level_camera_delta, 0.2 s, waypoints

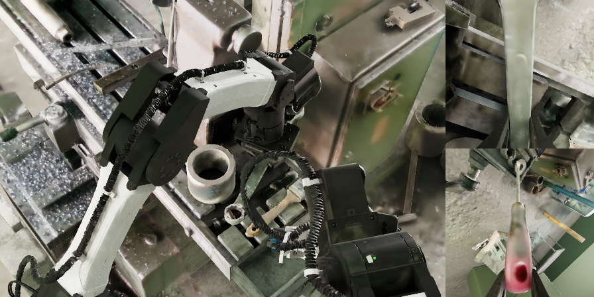R 197 649 307, 42 77 48, 11 -56 82, 26. L 83 869 606, 5 99 10, 90 -1 -45, 22. Camera 891, 0 81 58, 100 0 0

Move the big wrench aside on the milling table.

R500500500500500500474 L498508497500503500478
